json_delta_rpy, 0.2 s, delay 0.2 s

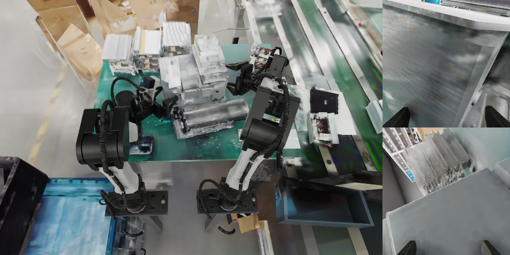R 431 -172 176, 61 72 -34, -46 -3 -89, 67. L 365 51 146, 69 -71 -12, -69 -71 15, 79. Camera -166 -7 833, 49 -3 -87, -3 -100 2

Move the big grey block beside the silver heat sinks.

{"right": {"position": {"x": -0.4, "y": -0.1, "z": -0.2}, "rotation": {"roll": 0.0, "pitch": 0.2, "yaw": 0.2}}, "left": {"rotation": {"roll": -0.3, "pitch": -0.1, "yaw": 0.0}, "grip": 0.83}}
